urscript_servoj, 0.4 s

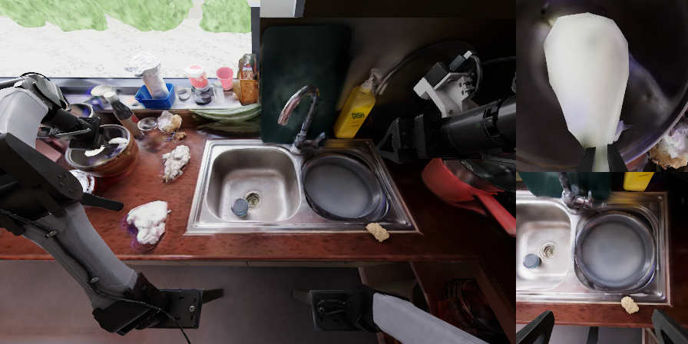R joints -12 76 99 -84 -6 -12, 278 -288 515, 49 1 -87, 3 -100 1, 92. L joints 34 134 132 -68 8 -59, 455 527 326, 33 7 -94, 94 0 33, 10. Camera 55 -3 760, 55 1 -83, 1 -100 0
servoj([-0.2147, 1.3260, 1.7285, -1.4579, -0.1041, -0.2166]) # right
rq_move(0) # right
servoj([0.5857, 2.3373, 2.2967, -1.1876, 0.1312, -1.0231]) # left
rq_move(227) # left

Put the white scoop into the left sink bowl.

servoj([0.5879, 2.2746, 2.2507, -1.1705, 0.1305, -1.0013]) # left
rq_move(255) # left
